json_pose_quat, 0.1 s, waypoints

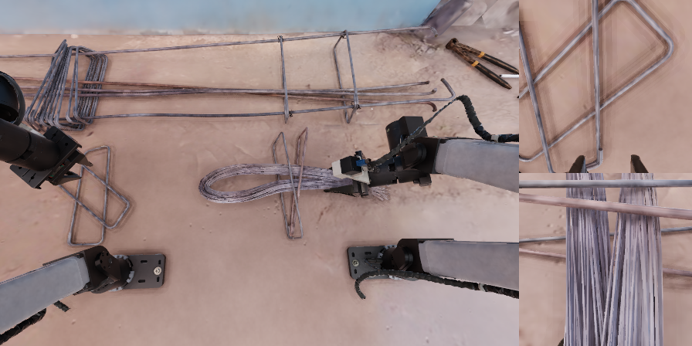R 189 -178 38, 0 82 -58, 100 0 0, 42. L 216 371 96, 3 -1 -100, 79 -61 3, 32. Camera 59 8 567, 28 -3 -96, -3 -100 3
{"right": {"position": [0.189, -0.178, 0.038], "rotation": [0.325, -0.628, -0.628, -0.325], "gripper": 0.042}, "left": {"position": [0.216, 0.371, 0.096], "rotation": [0.012, 0.897, 0.443, 0.011], "gripper": 0.032}}

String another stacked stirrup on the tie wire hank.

{"right": {"position": [0.189, -0.177, 0.038], "rotation": [0.328, -0.626, -0.627, -0.329], "gripper": 0.000}, "left": {"position": [0.202, 0.373, 0.088], "rotation": [-0.002, 0.896, 0.443, -0.010]}}
